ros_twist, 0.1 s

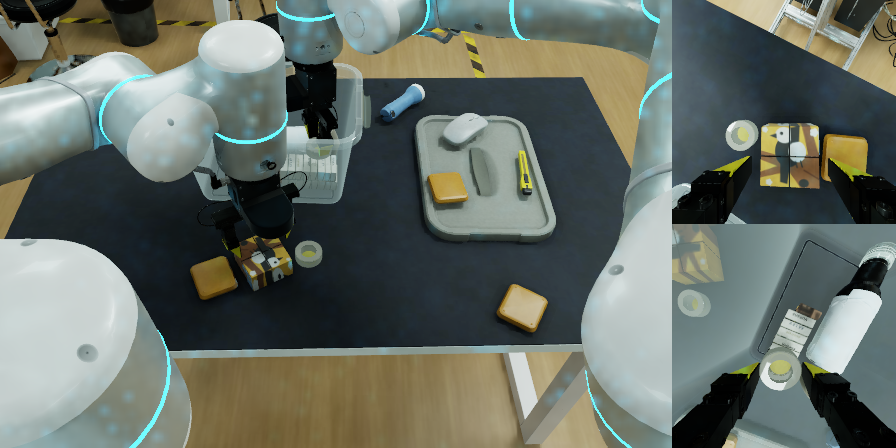R 843 50 96, -5 1 -100, 93 37 -4, 48. L 636 148 70, 0 0 -100, -48 88 0, 81. Camera 53 44 795, 65 -2 -76, -2 -100 1

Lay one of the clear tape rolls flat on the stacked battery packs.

right_twist: {linear: {x: 0.003, y: 0.006, z: -0.036}, angular: {x: 0.00, y: 0.00, z: 0.00}}
right_gripper: {position: 0.004}
left_twist: {linear: {x: 0.000, y: 0.000, z: 0.000}, angular: {x: 0.00, y: 0.00, z: 0.00}}
left_gripper: {position: 0.082}
